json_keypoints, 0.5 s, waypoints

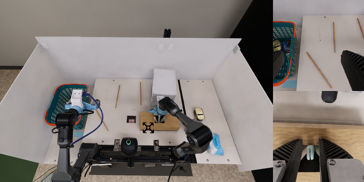R 245 -170 232, 16 0 -99, 4 -100 1, 26. L 216 283 465, 75 -1 -66, -2 -100 0, 93. Camera -193 -8 1178, 56 1 -83, 1 -100 0
{"right": {"points": [225.7, -169.6, 350.7, 244.0, -146.9, 232.0, 245.8, -193.0, 232.4]}, "left": {"points": [125.4, 284.3, 544.3, 214.6, 225.9, 465.2, 217.1, 339.3, 465.6]}}

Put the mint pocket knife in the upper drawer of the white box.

{"right": {"points": [225.5, -169.3, 351.1, 244.6, -159.0, 232.7, 245.2, -179.0, 232.7]}}
